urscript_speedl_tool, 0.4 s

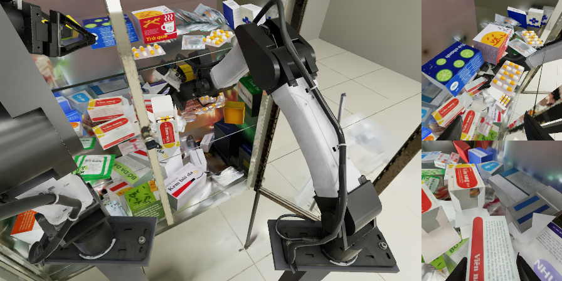R -169 433 633, -92 37 11, 9 -7 99, 50. L -238 153 425, 53 43 73, 82 -3 -58, 65. Camera 482, 0 70 72, 100 0 0

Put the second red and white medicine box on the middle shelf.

speedl(in_tool([0.000, 0.001, -0.001, 0.00, 0.00, 0.00]), a=5) # right
rq_move(121) # right
speedl(in_tool([0.000, 0.000, 0.000, 0.00, 0.00, 0.00]), a=5) # left
rq_move(74) # left
